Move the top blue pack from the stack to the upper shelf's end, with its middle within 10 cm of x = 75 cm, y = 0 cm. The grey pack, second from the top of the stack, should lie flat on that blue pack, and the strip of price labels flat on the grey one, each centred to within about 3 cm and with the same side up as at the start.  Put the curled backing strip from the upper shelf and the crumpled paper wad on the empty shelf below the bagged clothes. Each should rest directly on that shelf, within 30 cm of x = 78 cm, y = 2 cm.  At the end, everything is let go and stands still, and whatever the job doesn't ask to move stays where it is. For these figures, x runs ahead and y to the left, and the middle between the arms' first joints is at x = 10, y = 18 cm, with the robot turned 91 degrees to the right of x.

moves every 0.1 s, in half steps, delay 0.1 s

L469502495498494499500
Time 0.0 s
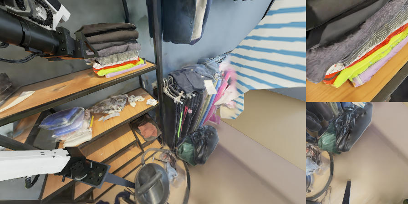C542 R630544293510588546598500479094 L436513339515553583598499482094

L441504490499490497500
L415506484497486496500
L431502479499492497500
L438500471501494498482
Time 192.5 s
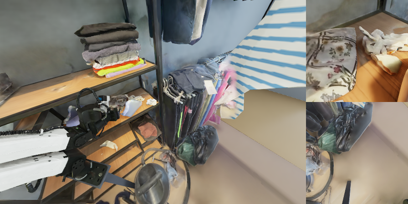C542 R630544293510588546598500479094 L430592346508535593600501491064

L561478520503534495500
L556468526508530493500
L553464529508528493500
L544458529511520492500
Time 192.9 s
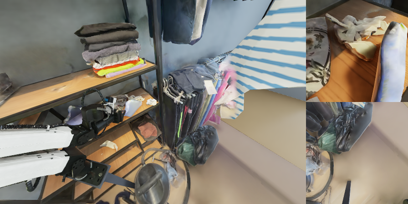C542 R630544293510588546598500479094 L437596345522541589597501476064

L540458528512518493500
L536460528512516493500
L533462529511516494500
L534458531512516493500
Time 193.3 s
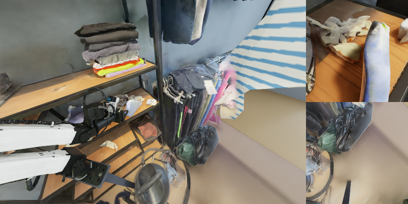C542 R630544293510588546598500479094 L441597346531543585594500465064

L534458531512516493500
L535460529512516493500
L527460528512512493500
L523458526512508493500
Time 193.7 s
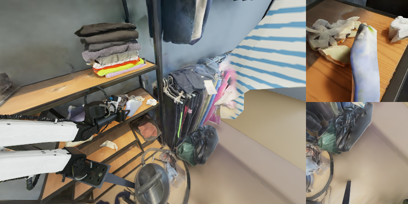C542 R630544293510588546598500479094 L444597347537543582591500459064

L517458525512504493500
L514458526512502493500
L512460526512500493500
L512460526512498493500
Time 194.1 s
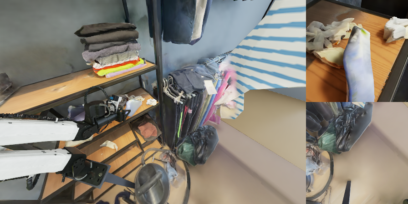C542 R630544293510588546598500479094 L445596347540543581590499456064

L511466523511498494500
L507478514506498496500
L502492505
hold
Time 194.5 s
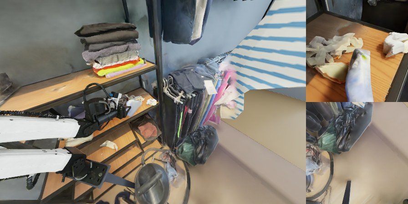C542 R630544293510588546598500479094 L447592350541538583590499456064

hold
hold
L506504511500500500495
L511508525500500500495
L513508533500500500494
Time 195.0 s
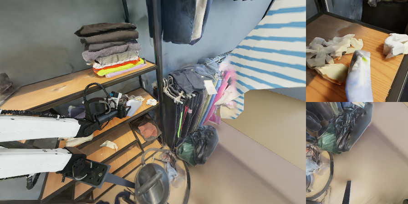C542 R630544293510588546598500479094 L447592351541538583590499456061

L513502533
L511496527
L509494518
L507498514
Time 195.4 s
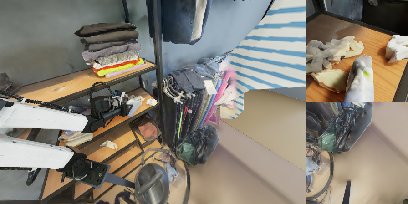C542 R630544293510588546598500479094 L449594356541539583590499456056

L507500514
L508502517
L508504517
L507504514
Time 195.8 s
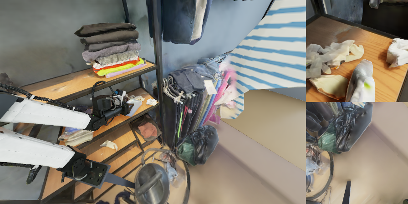C542 R630544293510588546598500479094 L450594358541538583590499456056

L505502509
L502502505
hold
hold
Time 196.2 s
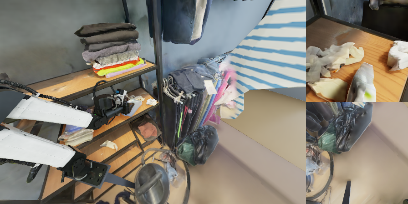C542 R630544293510588546598500479094 L451594360541537583590499456056

hold
hold
hold
hold
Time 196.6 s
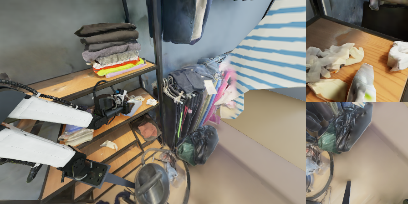C542 R630544293510588546598500479094 L451594360541537583590499456056

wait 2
L498500499500500500494
L498500499500500500494
L498500499500500500487
L498500499500500500487
